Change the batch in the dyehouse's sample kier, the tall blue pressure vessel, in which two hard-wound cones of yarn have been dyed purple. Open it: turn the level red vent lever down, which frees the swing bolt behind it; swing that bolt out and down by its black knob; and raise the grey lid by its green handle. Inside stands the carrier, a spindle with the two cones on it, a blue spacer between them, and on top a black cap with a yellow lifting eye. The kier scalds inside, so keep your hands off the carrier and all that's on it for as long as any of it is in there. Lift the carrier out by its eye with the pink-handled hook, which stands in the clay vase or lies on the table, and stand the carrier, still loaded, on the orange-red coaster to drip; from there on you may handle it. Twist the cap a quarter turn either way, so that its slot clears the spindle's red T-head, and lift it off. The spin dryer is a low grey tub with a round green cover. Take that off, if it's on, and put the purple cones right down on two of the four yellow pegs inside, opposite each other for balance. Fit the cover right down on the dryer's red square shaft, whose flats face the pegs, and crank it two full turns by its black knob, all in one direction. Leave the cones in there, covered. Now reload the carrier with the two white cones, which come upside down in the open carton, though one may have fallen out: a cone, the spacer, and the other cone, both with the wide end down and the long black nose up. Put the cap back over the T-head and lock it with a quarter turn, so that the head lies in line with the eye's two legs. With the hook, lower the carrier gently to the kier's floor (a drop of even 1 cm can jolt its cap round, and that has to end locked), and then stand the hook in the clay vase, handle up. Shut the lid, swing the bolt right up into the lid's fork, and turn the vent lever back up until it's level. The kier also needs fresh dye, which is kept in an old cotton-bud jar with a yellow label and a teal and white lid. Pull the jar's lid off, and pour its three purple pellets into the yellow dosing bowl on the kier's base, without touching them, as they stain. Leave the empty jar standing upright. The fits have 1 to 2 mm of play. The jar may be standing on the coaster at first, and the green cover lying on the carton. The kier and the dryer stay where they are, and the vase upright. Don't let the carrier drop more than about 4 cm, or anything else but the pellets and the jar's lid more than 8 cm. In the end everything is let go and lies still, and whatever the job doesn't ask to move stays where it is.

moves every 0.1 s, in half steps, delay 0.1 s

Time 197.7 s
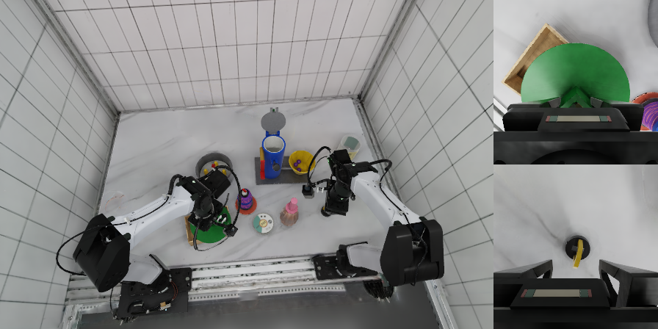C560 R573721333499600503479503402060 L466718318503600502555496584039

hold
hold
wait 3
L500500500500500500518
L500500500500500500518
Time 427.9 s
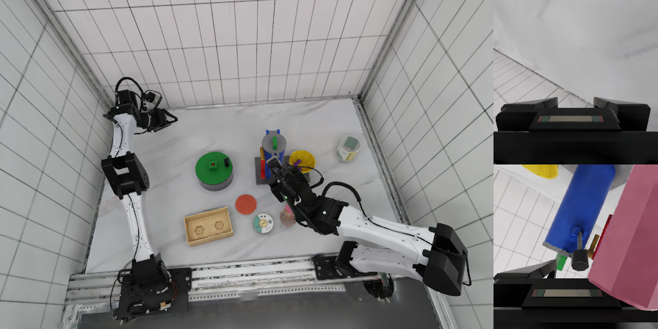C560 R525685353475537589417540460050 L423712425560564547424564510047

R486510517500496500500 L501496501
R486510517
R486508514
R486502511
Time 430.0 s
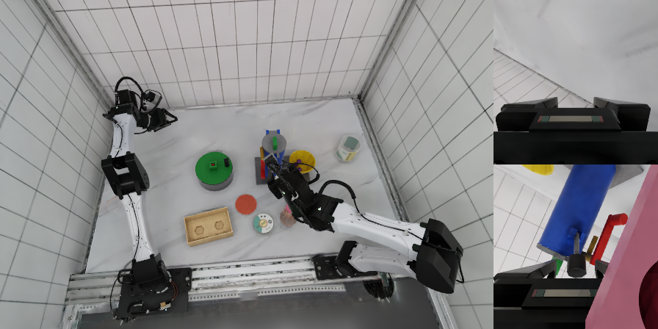C560 R523687357474537589418541459050 L423712425560564547424564510047

R501500499500500500468
R500500500500500500483
hold
hold
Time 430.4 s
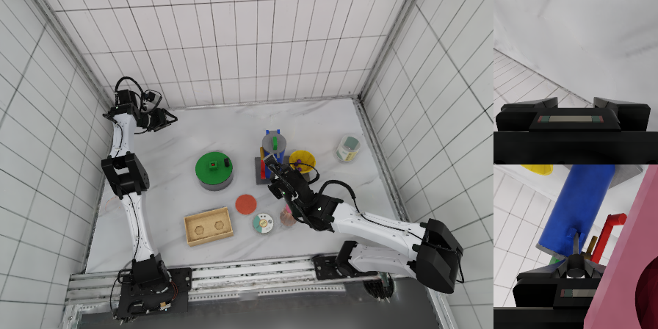C560 R523687356473537589419541459023 L423712425560564547424564510047

hold
R503506497489500497506
R503512492477498494500
R506512492462496492500
R507514490449496491500
R507512490442496492500
R507510490439496492500
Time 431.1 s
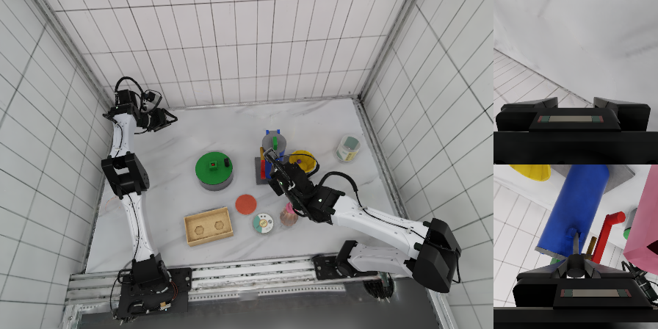C560 R523686358474549583419535453023 L423712425560564547424564510047

R507508490439496492500
R509506489441496494500
R509506486441496494500
R509504486442496495500
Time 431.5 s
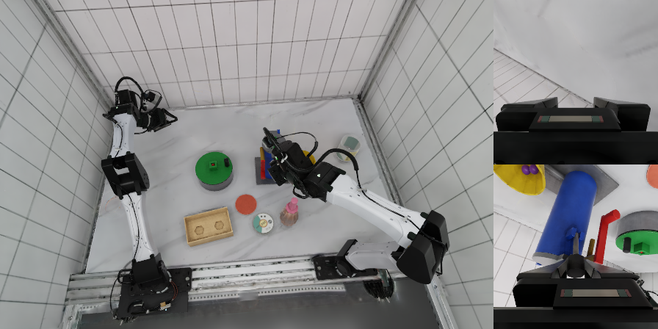C560 R523685360474569568419523446023 L423712425560564547424564510047

R509502486441496494500
R510502485442496495500
R509498489449496496500
R507496490459496498500
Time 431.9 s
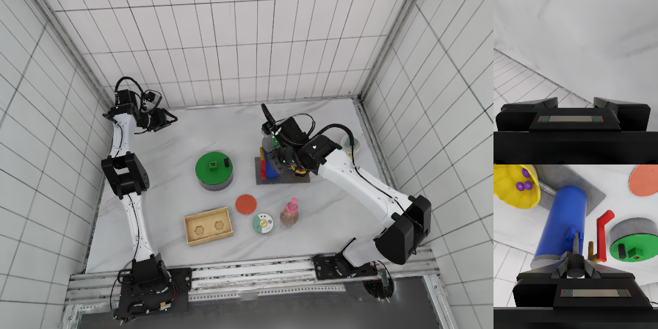C560 R523684363475584549419510442023 L423712425560564547424564510047

R504494490467496498500
R504492490476496498500
R504494493483498500500
R504496496489498500500
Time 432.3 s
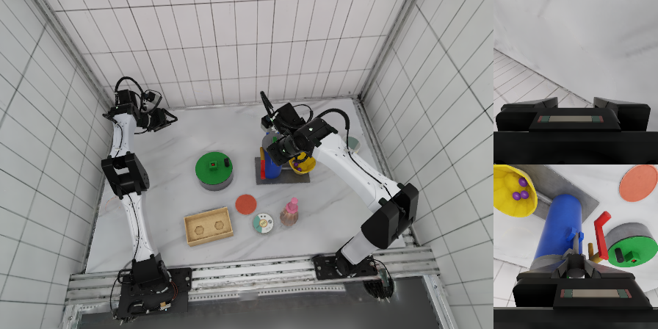C560 R523684364476590537419502442023 L423712425560564547424564510047

R503496500492498500500
R503498506493500498500
R504498504493500498500
R503498503
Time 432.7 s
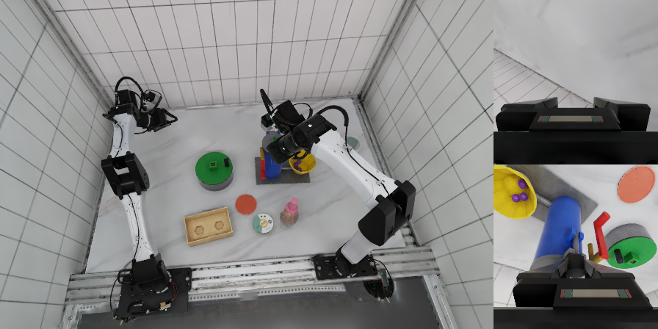C560 R523684364476591535419501442023 L423712425560564547424564510047

R503498503
R503498503
R503498503
R503498503
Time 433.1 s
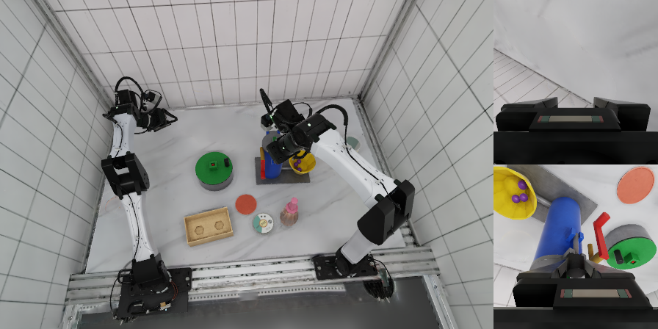C560 R523684364476591534419500442023 L423712425560564547424564510047

R503498503
R503498503
R503498503
R503498503
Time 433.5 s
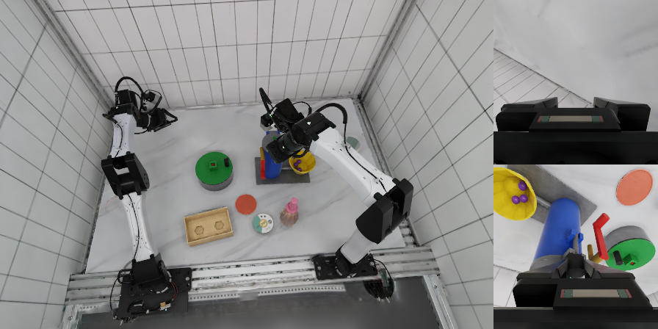C560 R523684364476592532419500441023 L423712425560564547424564510047

R503498503
R503498503
R503498503
R501498504
R501498504
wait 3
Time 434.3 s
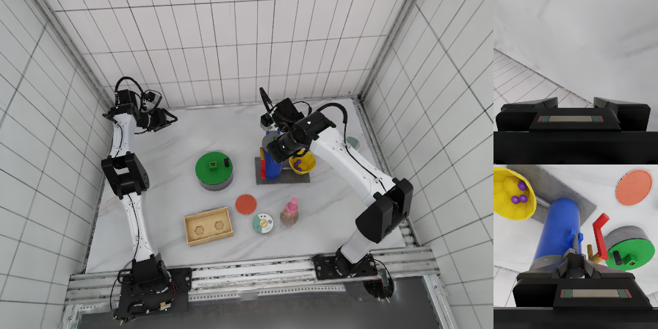C560 R523684364476592532419500441023 L423712425560564547424564510047

R501498501501500501515
R501498501501500501515
R497498500503500500509
R492498494
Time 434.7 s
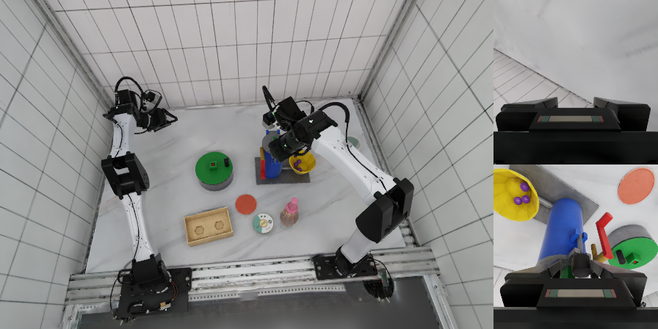C560 R524684365476592532418499442038 L423712425560564547424564510047

R492498494
R493498496
R506490489500500497500
R514484480497502494500
R514456478506508486500
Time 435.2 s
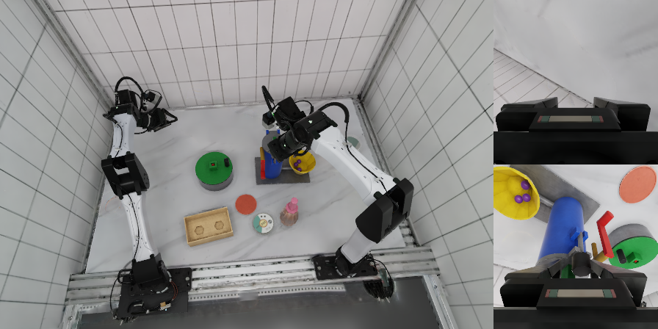C560 R524684366476591533418500442038 L423712425560564547424564510047

R514432478512514478500
R466418485537524475500
R421432490551532475500
R416502473555532482500
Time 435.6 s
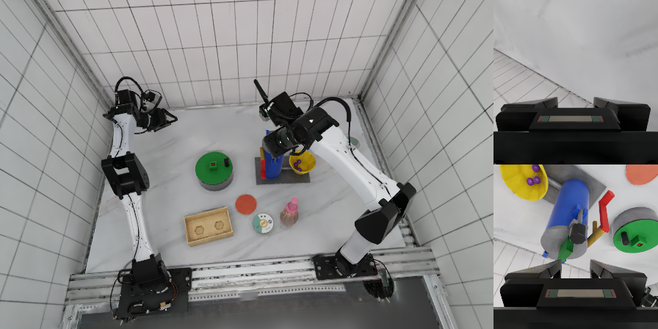C560 R519670365483585549416513448038 L423712425560564547424564510047

R438554468557536492500
R488586464559538501500
R503568466566536514500
R512552466573532526500
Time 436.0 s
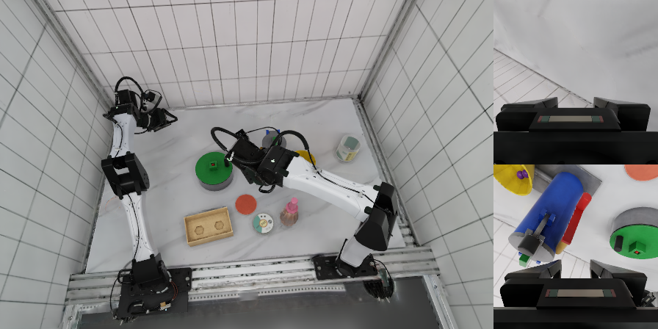C560 R509684356497573569414534461038 L423712425560564547424564510047

R510552462574526534500
R515566472560518528500
R516574485546512519500
R514546514527508510500
